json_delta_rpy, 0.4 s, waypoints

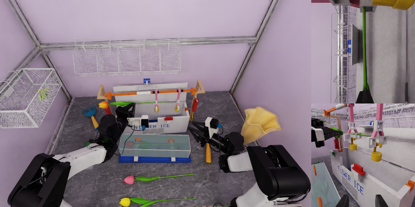R 344 -177 187, 62 78 9, 78 -62 0, 35. L 440 97 245, 91 -42 1, 1 -1 -100, 2. Camera -62 11 809, 67 -3 -74, -5 -100 -1

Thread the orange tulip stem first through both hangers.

{"right": {"position": {"x": -0.1, "y": 0.1, "z": 0.2}, "grip": 0.39}, "left": {"position": {"x": 0.8, "y": -15.7, "z": -2.7}, "rotation": {"roll": 0.9, "pitch": 0.6, "yaw": 1.0}, "grip": 0.00}}
